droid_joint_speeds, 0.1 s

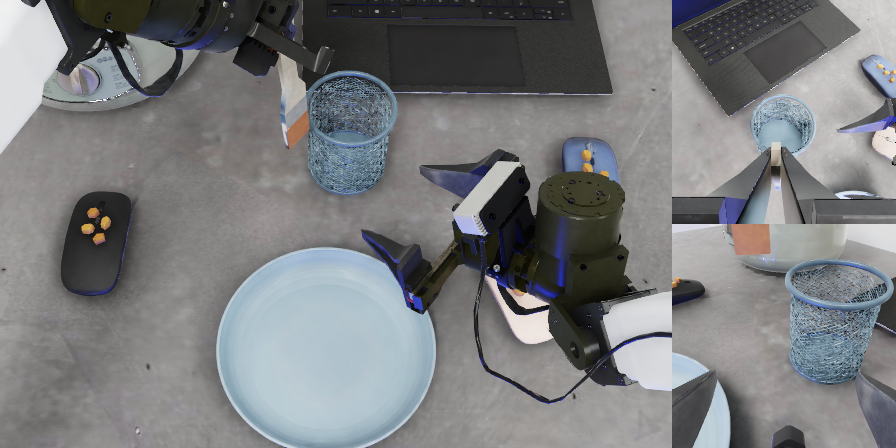R joints 16 107 41 46 -33 -12, 409 -85 70, 59 74 -33, 78 -63 -2, 88. L joints -29 113 119 -52 9 5, 454 22 250, 50 -46 -73, -62 -78 7, 4. Camera 5 3 727, 51 -4 -86, -1 -100 3

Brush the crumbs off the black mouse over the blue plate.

[0.81, -0.22, -0.32, 0.21, 1.45, 0.45, 0.01, 0.38, -0.09, -0.17, -0.05, 0.61, -0.28, 1.00]
